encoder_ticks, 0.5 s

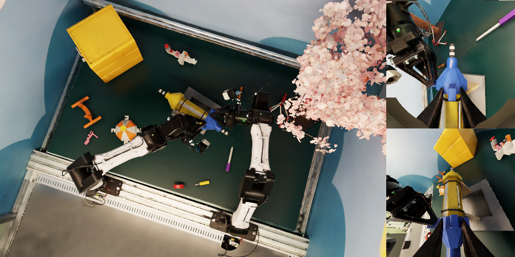R joints 9 126 104 -61 -69 -34, 413 -83 161, -10 93 -35, 69 -19 -70, 32. L joints -41 100 70 -8 10 70, 351 -47 159, 47 -64 -61, -68 18 -71, 32. Camera 173 -67 1404, 12 4 -99, 30 -95 0
2148,3476,3227,1357,1265,1666,32,1576,3183,2846,1962,2163,2849,32

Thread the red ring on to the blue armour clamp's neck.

2086,3428,3253,1222,1372,1580,33,1522,3142,2943,1722,2153,2890,39
